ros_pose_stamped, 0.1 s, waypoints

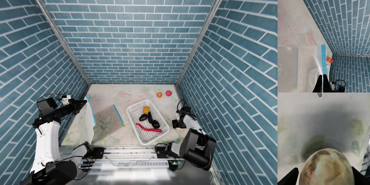R 188 -429 35, 5 -20 -98, -6 -98 19, 83. L 286 325 285, 80 -45 -40, 24 -37 90, 3. Camera -57 -61 801, 64 -1 -77, -1 -100 1
right_pose: {position: {x: 0.1885, y: -0.4286, z: 0.0350}, orientation: {x: 0.994, y: -0.027, z: 0.027, w: 0.098}}
right_gripper: {position: 0.0833}
left_pose: {position: {x: 0.2863, y: 0.3252, z: 0.2853}, orientation: {x: 0.760, y: 0.347, z: 0.326, w: 0.442}}
left_gripper: {position: 0.0030}

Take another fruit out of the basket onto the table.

right_pose: {position: {x: 0.1924, y: -0.4265, z: 0.0551}, orientation: {x: 0.994, y: -0.025, z: 0.029, w: 0.101}}
right_gripper: {position: 0.0841}
left_pose: {position: {x: 0.2863, y: 0.3252, z: 0.2850}, orientation: {x: 0.763, y: 0.345, z: 0.324, w: 0.440}}
left_gripper: {position: 0.0000}
